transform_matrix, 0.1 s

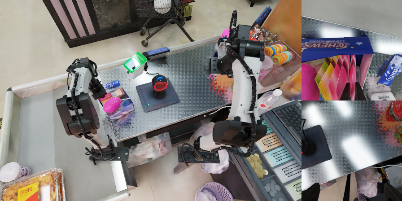R 305 -269 305, 45 -1 -89, 0 -100 1, 87. L 286 286 105, 9 -10 -99, 83 55 2, 7. Camera -162 14 845, 50 1 -87, 1 -100 0
right matrix: 0.893 0.001 0.451 0.305 0.006 -1.000 -0.010 -0.269 0.451 0.012 -0.893 0.305; gripper: 0.087
left matrix: -0.544 0.834 0.089 0.286 0.829 0.551 -0.098 0.286 -0.131 0.021 -0.991 0.105; gripper: 0.007

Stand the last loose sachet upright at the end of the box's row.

right matrix: 0.893 0.001 0.451 0.305 0.006 -1.000 -0.010 -0.269 0.451 0.012 -0.892 0.305; gripper: 0.088
left matrix: -0.552 0.829 0.088 0.286 0.825 0.558 -0.090 0.288 -0.124 0.023 -0.992 0.102; gripper: 0.014
